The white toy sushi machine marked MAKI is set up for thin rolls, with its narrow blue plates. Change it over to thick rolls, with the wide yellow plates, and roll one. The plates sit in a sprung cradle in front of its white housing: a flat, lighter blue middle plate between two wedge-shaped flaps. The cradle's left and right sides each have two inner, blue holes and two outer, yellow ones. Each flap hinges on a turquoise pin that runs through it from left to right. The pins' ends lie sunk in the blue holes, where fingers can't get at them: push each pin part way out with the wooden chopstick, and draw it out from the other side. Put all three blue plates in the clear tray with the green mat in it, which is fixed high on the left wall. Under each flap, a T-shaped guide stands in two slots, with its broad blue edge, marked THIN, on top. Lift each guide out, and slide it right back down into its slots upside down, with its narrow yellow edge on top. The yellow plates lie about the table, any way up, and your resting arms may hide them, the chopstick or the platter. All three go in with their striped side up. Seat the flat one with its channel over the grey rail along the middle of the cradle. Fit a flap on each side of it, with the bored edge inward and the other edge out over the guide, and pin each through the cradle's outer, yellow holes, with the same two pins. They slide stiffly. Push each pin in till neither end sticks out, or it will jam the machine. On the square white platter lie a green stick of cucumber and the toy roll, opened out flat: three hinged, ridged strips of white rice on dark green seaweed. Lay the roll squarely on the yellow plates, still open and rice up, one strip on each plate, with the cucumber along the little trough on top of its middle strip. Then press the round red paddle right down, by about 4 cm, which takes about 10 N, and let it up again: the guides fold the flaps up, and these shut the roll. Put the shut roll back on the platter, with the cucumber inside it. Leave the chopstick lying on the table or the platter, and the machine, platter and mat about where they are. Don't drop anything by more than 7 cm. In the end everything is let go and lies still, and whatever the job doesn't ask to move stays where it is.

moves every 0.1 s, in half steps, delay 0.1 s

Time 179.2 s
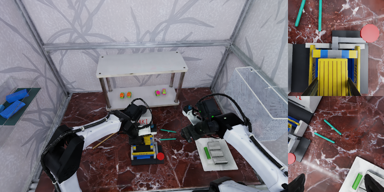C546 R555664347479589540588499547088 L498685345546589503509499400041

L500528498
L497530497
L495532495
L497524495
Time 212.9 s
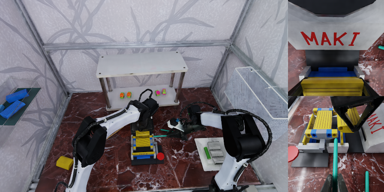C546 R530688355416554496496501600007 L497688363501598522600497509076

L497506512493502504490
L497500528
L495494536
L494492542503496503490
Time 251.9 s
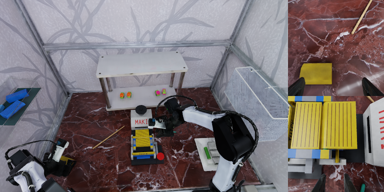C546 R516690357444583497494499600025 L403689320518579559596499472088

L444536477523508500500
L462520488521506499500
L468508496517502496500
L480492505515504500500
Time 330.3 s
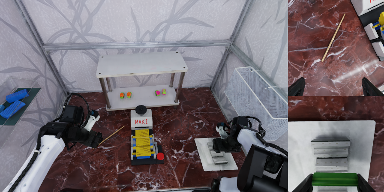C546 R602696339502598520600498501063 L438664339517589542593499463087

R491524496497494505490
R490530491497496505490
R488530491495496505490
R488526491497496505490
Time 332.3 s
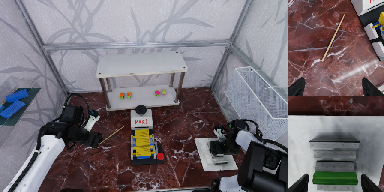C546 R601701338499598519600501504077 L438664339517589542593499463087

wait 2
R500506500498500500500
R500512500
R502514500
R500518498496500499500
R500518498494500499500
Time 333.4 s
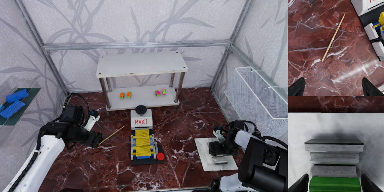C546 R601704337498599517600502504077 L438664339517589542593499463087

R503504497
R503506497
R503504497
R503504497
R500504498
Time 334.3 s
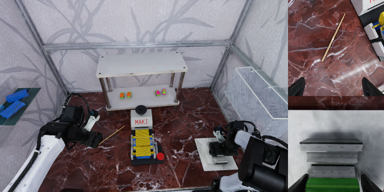C546 R602705337499599516600500504077 L438664339517589542593499463087

R500500500500502500476
R500500500500502500487
R500500500500500500491
R500500500500500500491
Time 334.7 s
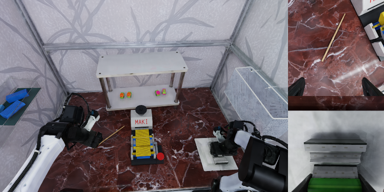C546 R601705337500599516600500503064 L438664339517589542593499463087

R500500500500500500491
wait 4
R494478490495500503490
R491456479490500506490
R489432493495504505490
R491414512500506502490
R477422542504510499490
R461440556502512500490
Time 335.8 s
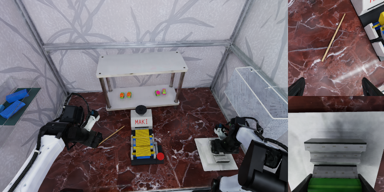C546 R600697338498599513600501502064 L438664339517589542593499463087

R427452570498514501490
R407456582493516502490
R382454583496516501490
R373454579498516500490
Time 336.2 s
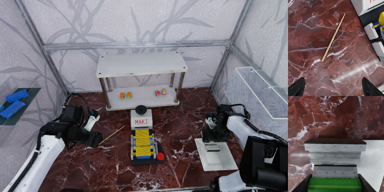C546 R587690350498599512600501503064 L438664339517589542593499463087

R361456562498516500490
R355460550499516498490
R352464531499516498490
R349466517500516498490
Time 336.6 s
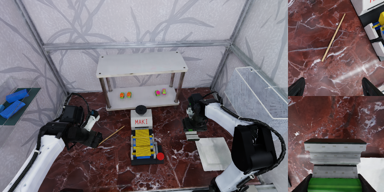C546 R564686360498599512600501504064 L438664339517589542593499463087

R349468501502516499490
R348470490504514499490
R350472474504514499490
R352474466504512499490
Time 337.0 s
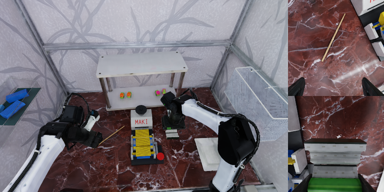C546 R533682360499599512600501504064 L438664339517589542593499463087

R364476457506512500490
R376478452506510500490
R403480453506508500490
R420480459506506500490
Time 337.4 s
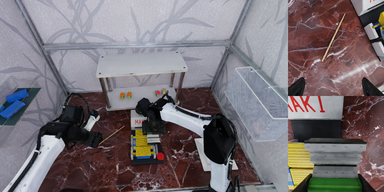C546 R508681352498599513600501505064 L438664339517589542593499463087

R447482472507504498490
R463482482507502498490
R483484496507504498490
R495484505506504500490
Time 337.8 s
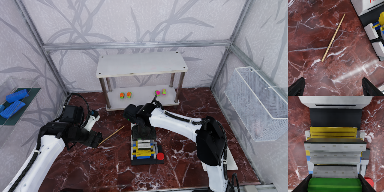C546 R498680345498599514600501506064 L438664339517589542593499463087

R502486509506504500490
R501486511
R501486511
R501486511
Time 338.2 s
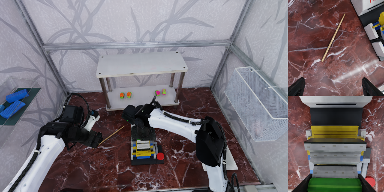C546 R498680345499599515600501505064 L438664339517589542593499463087

R500486508
R500488506
R501490504
R501494502
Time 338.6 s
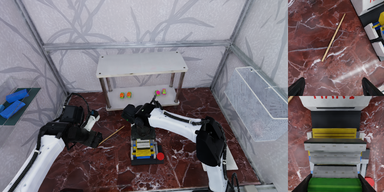C546 R498679346499599517600500504064 L438664339517589542593499463087

R500494500
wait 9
R494502499503498503490
R488506499507498504490
R490514498507498504490
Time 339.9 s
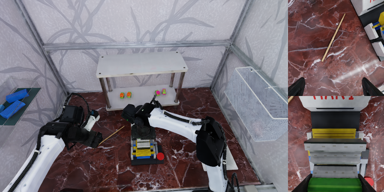C546 R497679346499598517600500504064 L438664339517589542593499463087

R493522496506498501490
R499524498
R498516500
R500516498
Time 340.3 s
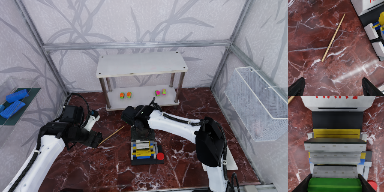C546 R497681346498598519600501505064 L438664339517589542593499463087

R501518496
R503522495
R503518495
R501510496
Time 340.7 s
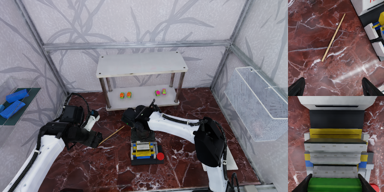C546 R497683346499598519600500505064 L438664339517589542593499463087

R499504498
hold
hold
R501502496
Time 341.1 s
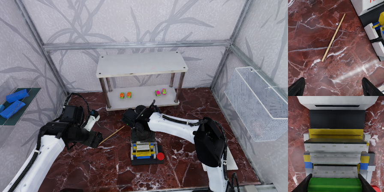C546 R497684346498598520600501505064 L438664339517589542593499463087

R501504496
R501502496
hold
hold
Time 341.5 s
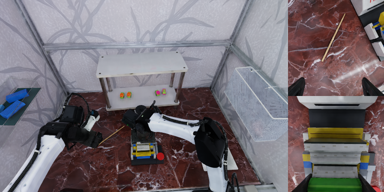C546 R497685345498598520600501505064 L438664339517589542593499463087

hold
R500504500
R500506500
R500506500
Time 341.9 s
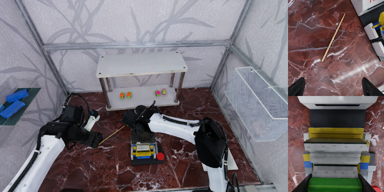C546 R497685345498598520600501505064 L438664339517589542593499463087

hold
hold
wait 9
R502502500499500498515
R502502500499500498515
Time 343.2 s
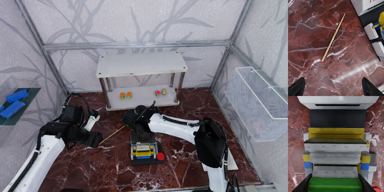C546 R497685345498598521600501505064 L438664339517589542593499463087

R502502499499500498511
R500502498
R502502500
R502502500
hold
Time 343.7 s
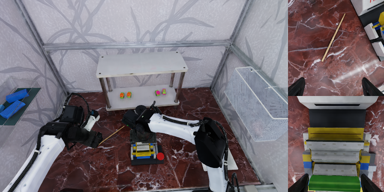C546 R497685345498598520600501505077 L438664339517589542593499463087

hold
R507482496497500495500
R515462489494500492500
R510440492495500495500
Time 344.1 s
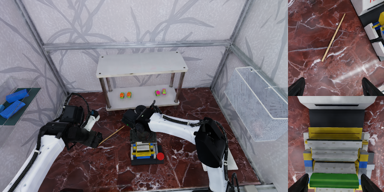C546 R497684345498598520600501505077 L438664339517589542593499463087

R507432496497500497500
R513448489498502500500
R521466481
R548488458496506499500
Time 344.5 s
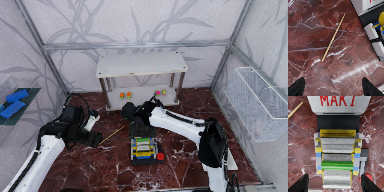C546 R497673346498598520600501505077 L438664339517589542593499463087

R566490443498510501500
R585490425497512503460
R583486424498514508460
R568494437500512508460
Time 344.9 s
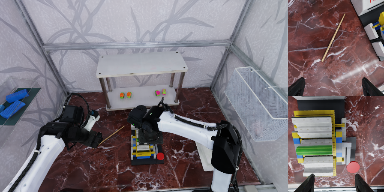C546 R509674336502598517600497501048 L438664339517589542593499463087

R553506447499510510471
R524528469501506511479
R508548484503504513493
R500566494501502511500
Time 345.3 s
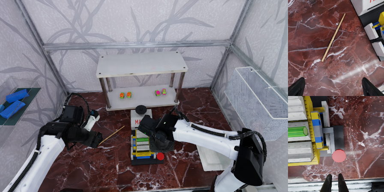C546 R518675329502598518600499497007 L438664339517589542593499463087

R497574497502502509500
R500560498500502508500
R503548497499502506500
R500530498
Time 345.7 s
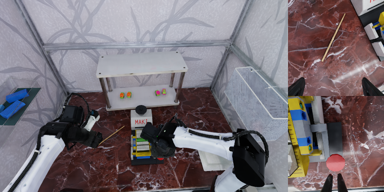C546 R520686327502598518600498497006 L438664339517589542593499463087

R499518498
R499510498
R501510496
R503510495
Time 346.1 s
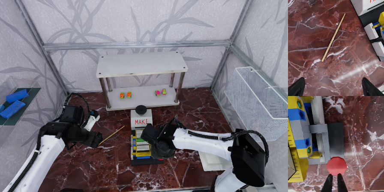C546 R520688327501598518600500497006 L438664339517589542593499463087

R504510493
R503508495
R501504496
hold
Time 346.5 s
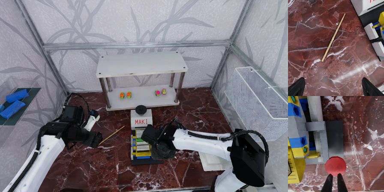C546 R520689327501599517600500497006 L438664339517589542593499463087

hold
hold
hold
hold
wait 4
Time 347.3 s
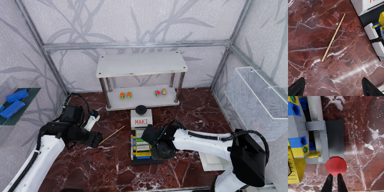C546 R520689326500599517600501496006 L438664339517589542593499463087

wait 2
R495516505502500500500
R488532507503498503500
R488546507
R488556507
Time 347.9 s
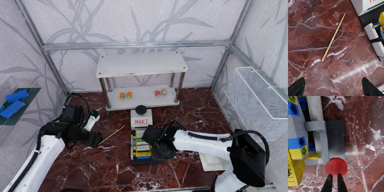C546 R520690326499599517600502496006 L438664339517589542593499463087

R488560507
R490564508
R490558508
R490560508
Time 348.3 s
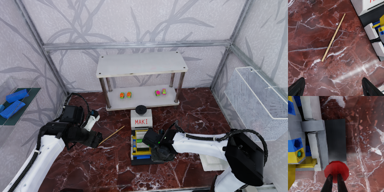C546 R520695327498598518600503496006 L438664339517589542593499463087

R490558506
R490556506
R490548506
R493544504
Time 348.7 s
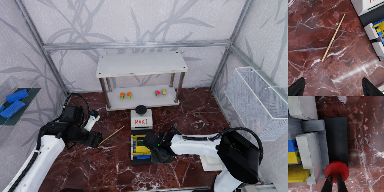C546 R520701327498598518600502497006 L438664339517589542593499463087

R495540503500500498500
R497542503499500496500
R498542501
R500542500
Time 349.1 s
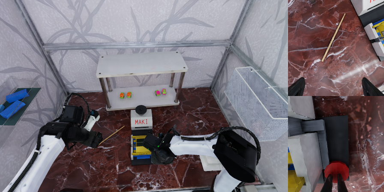C546 R520704327498598518600502497006 L438664339517589542593499463087

R500542500
R500542500
R500542500
R500542500
R500542500
R500542500
R500542500
R500542500
R510520494496500491500
R519498488493500486500
R519474488493500486500
R519450490493500488500
R517434492496500491500
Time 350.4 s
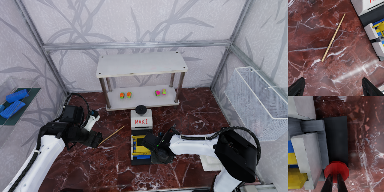C546 R520701327499598517600501496006 L438664339517589542593499463087

R515426491496498491500
R505428497496498491514
R497432505494496490514
R474426520494494490540
